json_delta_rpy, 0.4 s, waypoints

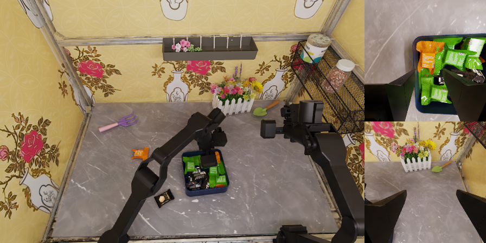R 351 -307 291, 77 -1 -64, -1 -100 0, 85. L 356 -59 102, 9 -20 -98, -99 -7 -8, 44. Camera -116 53 898, 63 -1 -78, -3 -100 -1

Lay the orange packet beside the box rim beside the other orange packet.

{"right": {"position": {"x": -0.1, "y": 0.2, "z": 0.2}}, "left": {"position": {"x": -0.1, "y": -9.8, "z": -63.6}, "rotation": {"roll": 2.3, "pitch": 2.9, "yaw": -0.2}}}
